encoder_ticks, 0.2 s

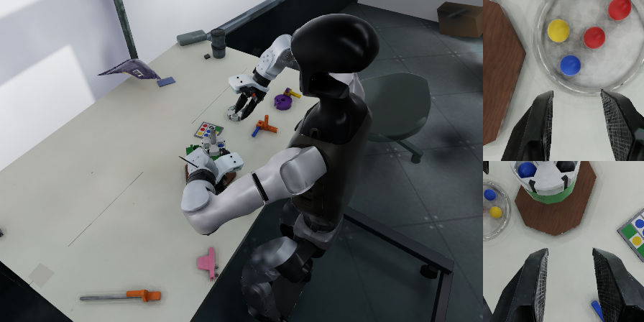R joints -66 -71 40 -25 77 68 16, 270 -88 190, 28 50 -82, 88 -48 1, 27. L joints -58 60 -70 -13 -8 20 -63, 208 89 67, -17 -31 -94, -88 47 0, 31. Camera -109 506 825, 34 -54 -77, -84 -53 0
1300,1236,2508,1769,2926,2824,2225,27,1386,2728,1246,1894,1953,2272,1328,31

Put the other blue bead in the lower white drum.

1300,1236,2508,1769,2926,2824,2225,27,1382,2725,1246,1894,1957,2272,1328,31
